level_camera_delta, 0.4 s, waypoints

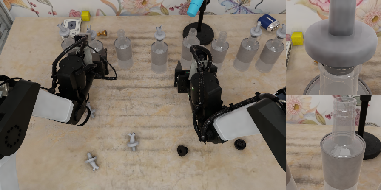R 118 618 487, -5 19 98, 100 0 5, 70. L -180 617 544, 13 18 98, 99 -1 -13, 68. Camera 705, -4 85 52, 100 4 0

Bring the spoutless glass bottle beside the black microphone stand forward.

R502499559501498499499 L493482448504500499501
